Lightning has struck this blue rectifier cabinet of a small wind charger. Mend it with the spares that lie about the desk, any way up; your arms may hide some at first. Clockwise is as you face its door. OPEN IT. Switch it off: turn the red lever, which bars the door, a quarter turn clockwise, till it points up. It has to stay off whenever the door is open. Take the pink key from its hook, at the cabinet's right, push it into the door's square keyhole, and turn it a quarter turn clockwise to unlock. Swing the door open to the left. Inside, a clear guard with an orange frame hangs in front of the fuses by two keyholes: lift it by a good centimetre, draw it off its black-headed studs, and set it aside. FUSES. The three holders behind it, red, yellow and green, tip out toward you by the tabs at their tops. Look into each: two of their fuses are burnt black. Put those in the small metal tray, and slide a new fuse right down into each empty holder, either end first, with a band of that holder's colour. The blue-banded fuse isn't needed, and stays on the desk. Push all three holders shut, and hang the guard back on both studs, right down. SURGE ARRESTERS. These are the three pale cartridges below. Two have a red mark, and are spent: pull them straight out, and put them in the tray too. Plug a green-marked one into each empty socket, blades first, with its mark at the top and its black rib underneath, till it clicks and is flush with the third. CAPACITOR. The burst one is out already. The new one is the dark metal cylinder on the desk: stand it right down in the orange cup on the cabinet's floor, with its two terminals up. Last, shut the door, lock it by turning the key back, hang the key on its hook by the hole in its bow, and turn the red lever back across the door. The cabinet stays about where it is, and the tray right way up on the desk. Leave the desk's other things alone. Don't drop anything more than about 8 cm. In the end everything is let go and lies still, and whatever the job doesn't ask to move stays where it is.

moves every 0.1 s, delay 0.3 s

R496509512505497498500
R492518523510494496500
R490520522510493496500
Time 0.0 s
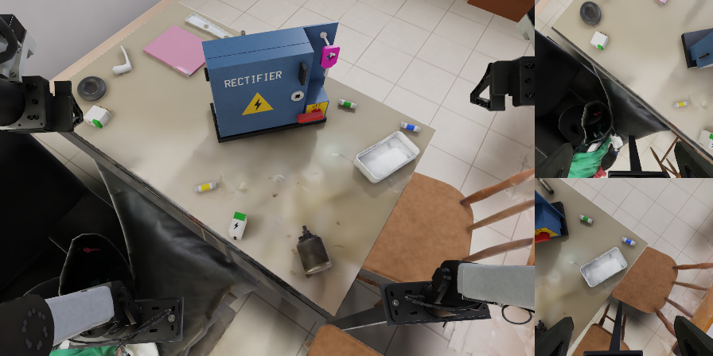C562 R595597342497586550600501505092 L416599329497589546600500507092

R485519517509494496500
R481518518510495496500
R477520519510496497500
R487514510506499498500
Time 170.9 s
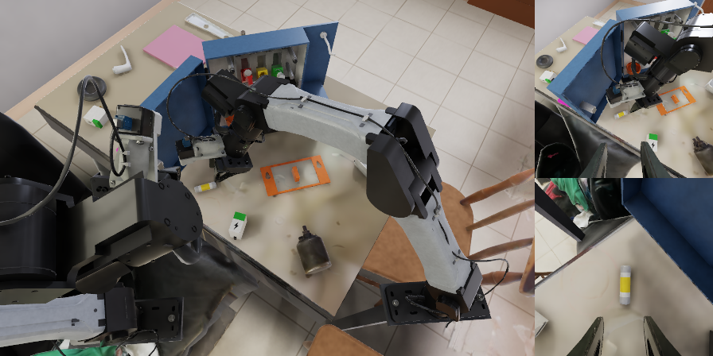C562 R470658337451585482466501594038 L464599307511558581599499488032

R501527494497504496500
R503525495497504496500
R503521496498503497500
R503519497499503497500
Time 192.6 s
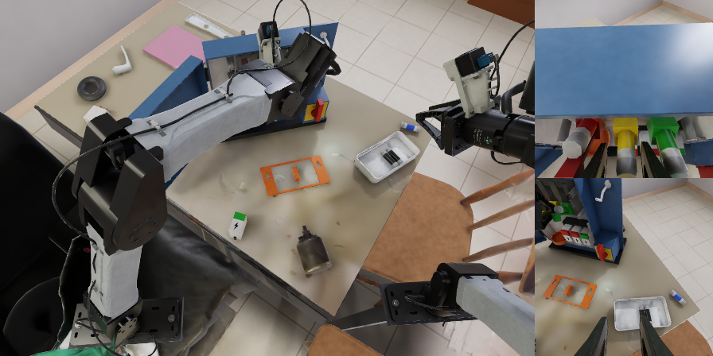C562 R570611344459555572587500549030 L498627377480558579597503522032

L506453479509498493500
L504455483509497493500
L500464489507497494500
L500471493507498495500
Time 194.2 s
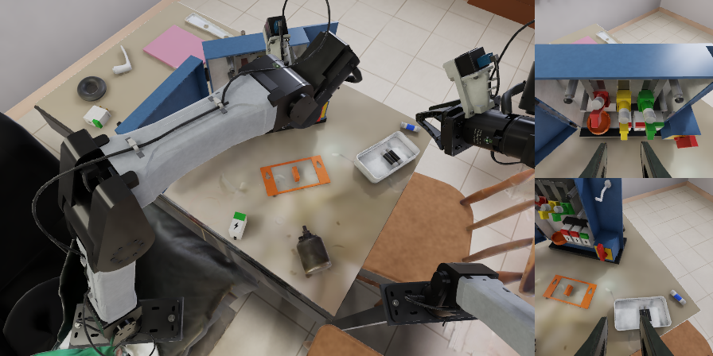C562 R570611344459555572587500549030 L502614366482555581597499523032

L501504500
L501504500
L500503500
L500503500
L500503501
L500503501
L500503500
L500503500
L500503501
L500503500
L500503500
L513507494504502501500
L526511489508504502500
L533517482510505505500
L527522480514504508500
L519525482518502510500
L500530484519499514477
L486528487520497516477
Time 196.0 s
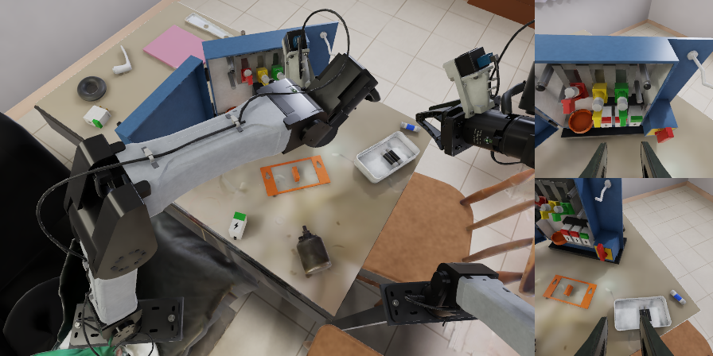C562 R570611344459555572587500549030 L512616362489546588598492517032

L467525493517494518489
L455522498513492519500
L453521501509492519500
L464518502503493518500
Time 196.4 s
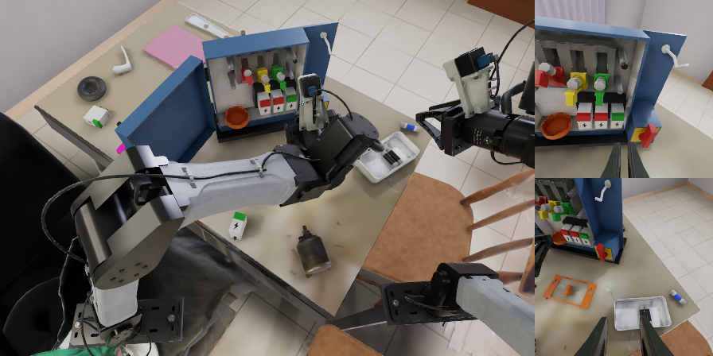C562 R570611344459555572587500549030 L518624359490521597598486513008

L468520504499494518500
L473518505499497514500
L473517505499497511500
L477517506498498510500
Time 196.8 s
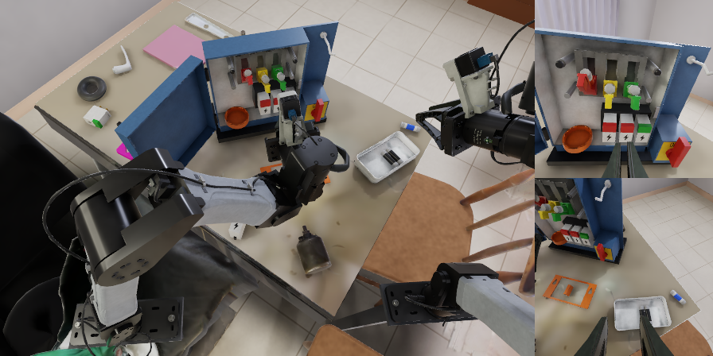C562 R570611344459555572587500549030 L507627359483506598598490518008

L482516505498499508500
L486514504499500507500
L487514504499501506500
L488514503498501506500
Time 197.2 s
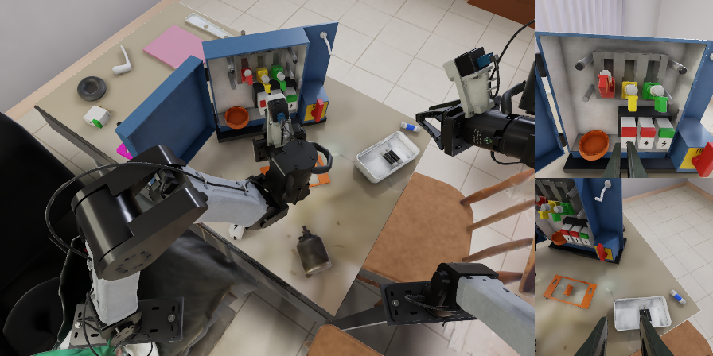C562 R570611344459555572587500549030 L500629360479502598598495521008

L489513504498501506500
L490512504499501504500
L492512503499502504500
L494512503498502505500
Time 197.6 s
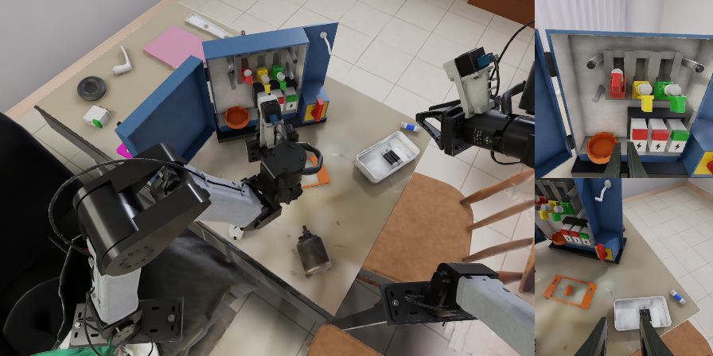C562 R570611344459555572587500549030 L496630361477501597597496523008

L497510502498502505500
L497509502498502504500
L497509502498502504500
L497509502498502503500
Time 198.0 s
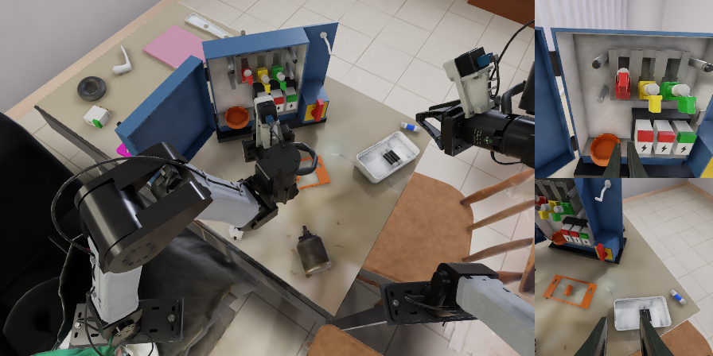C562 R570611344459555572587500549030 L495631361476500597597496524008

L498507502498502502500
L500504501
L500503500
hold
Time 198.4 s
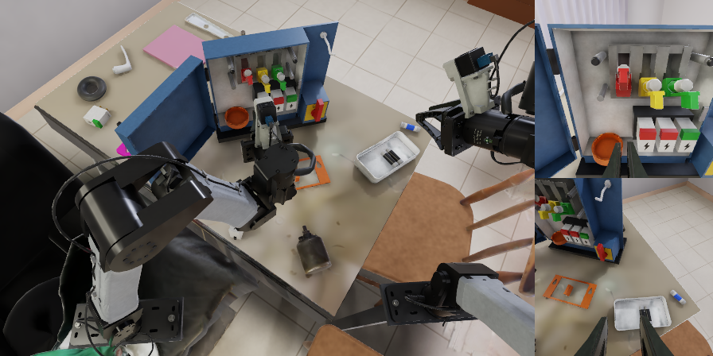C562 R570611344459555572587500549030 L494632362477500597597499523008

hold
L496498512
L493497523
L492494533
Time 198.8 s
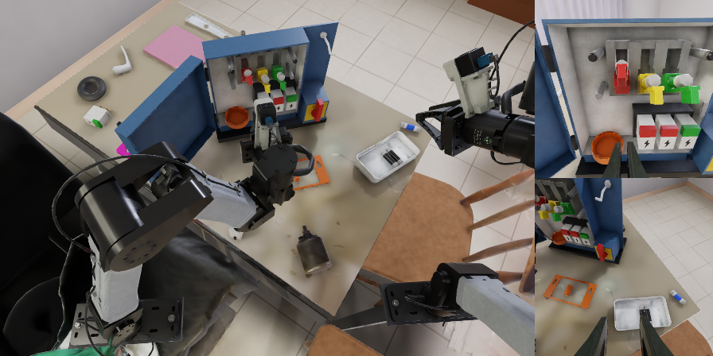C562 R570611344459555572587500549030 L494633362478501598598500522007

L497489537503501498500
L502477528504502497500
L505468518503502497500
L506460512503502497500
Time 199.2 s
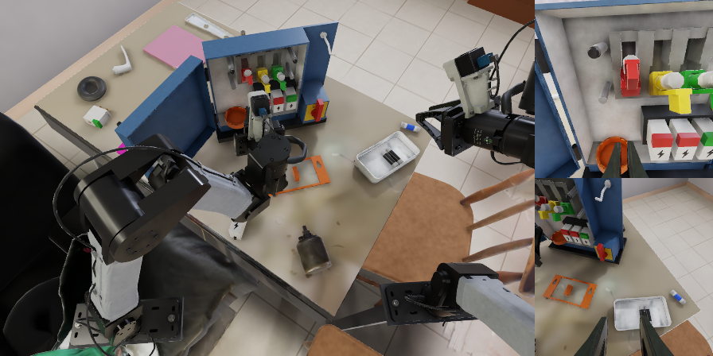C562 R570611344459555572587500549030 L490635369476503597597503524007

L504449510505501495500
L500440514508500493500
L498439518508500493500
L498451518507500494500
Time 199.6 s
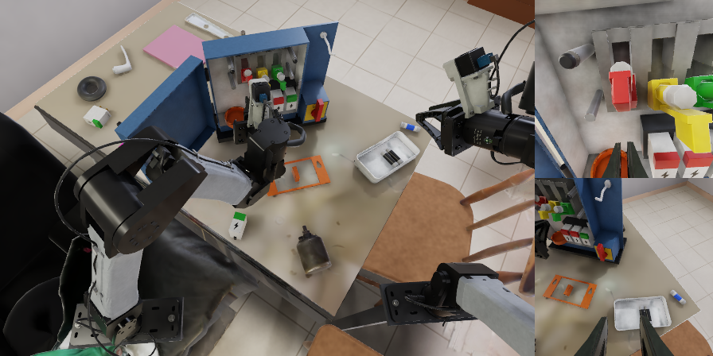C562 R570611344459555572587500549030 L490635374477506597597508522007

L498461516507501494500
L497460518508500493500
L496460521509500493500
L496462519508500493500
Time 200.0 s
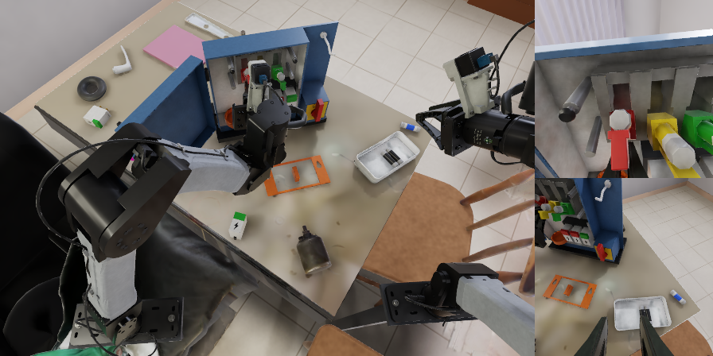C562 R570611344459555572587500549030 L490628378478506597597508522007

L497466514508500494500
L497469512507499494500
L497469512507499494500
L502478501507500494500
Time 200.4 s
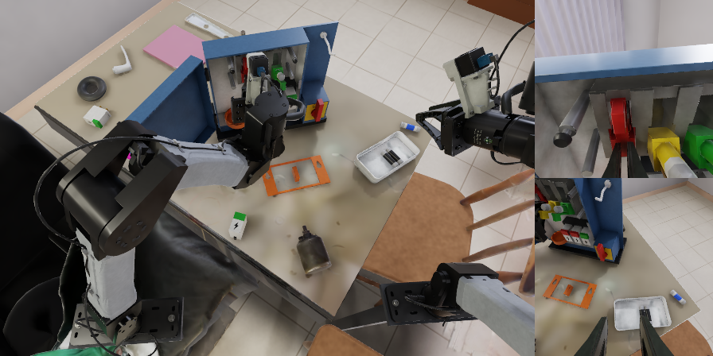C562 R570611344459555572587500549030 L489626381478505597597506521007

L506488490507500494500
L506492489506500495500
L507507477
L510514468
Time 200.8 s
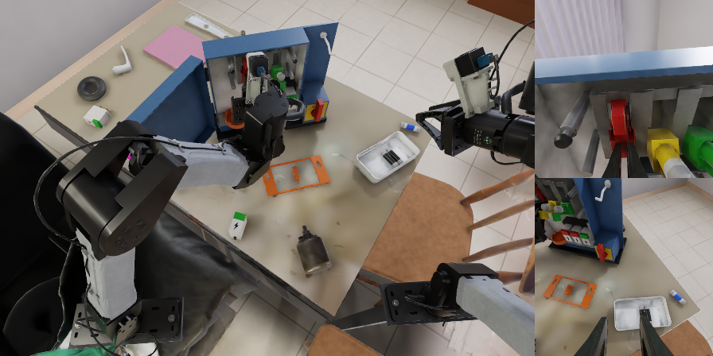C562 R570611344459555572587500549030 L489624381478503598598504521007

L511516463
L507509473
L509506483501496500500
L512505489501496499500
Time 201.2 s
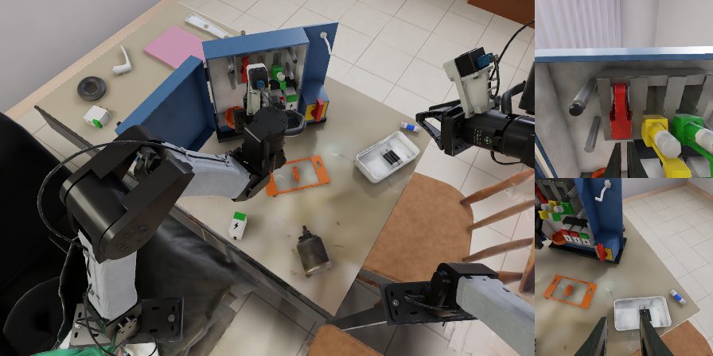C562 R570611344459555572587500549030 L492627374481501598598500519007

L516507491500497500500
L513501494
L512495496502498497500
L513492497503498497500
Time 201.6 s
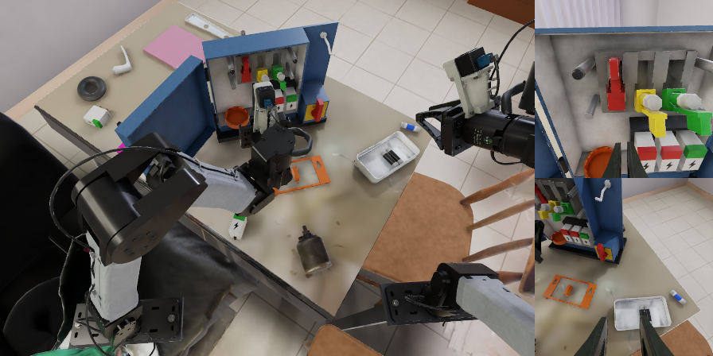C562 R570611344459555572587500549030 L494632369480502598598502520007

L515493497503498497500
L515494496503498497500
L513493497503498497500
L513492497503498497500
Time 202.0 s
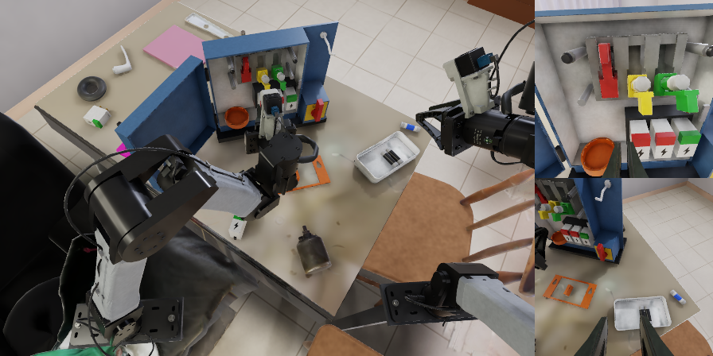C562 R570611344459555572587500549030 L497634368480502598598503520007

L513492497503498497500
L511491497503498497500
L508490498502498497500
L506489499502498497500
